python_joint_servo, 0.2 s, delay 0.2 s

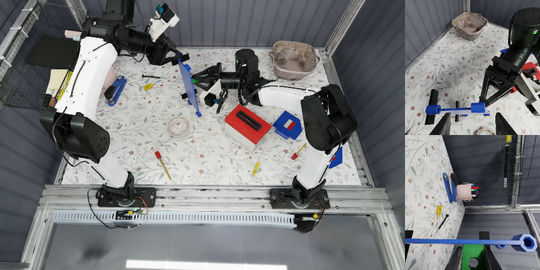R joints 32 104 66 22 -45 -94, 360 60 215, 19 97 -18, 18 14 97, 20. L joints -11 94 106 -61 44 35, 369 119 336, 35 -76 -55, -90 -44 4, 44. Camera -196 23 840, 47 2 -88, 1 -100 -1
right.servo_j([0.563, 1.814, 1.152, 0.381, -0.793, -1.634])
right.gripper.move(0.020)
left.servo_j([-0.185, 1.638, 1.850, -1.066, 0.765, 0.614])
left.gripper.move(0.044)

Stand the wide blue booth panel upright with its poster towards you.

right.servo_j([0.565, 1.772, 1.187, 0.338, -0.697, -1.464])
right.gripper.move(0.000)
left.servo_j([-0.146, 1.626, 1.868, -1.254, 0.787, 0.673])
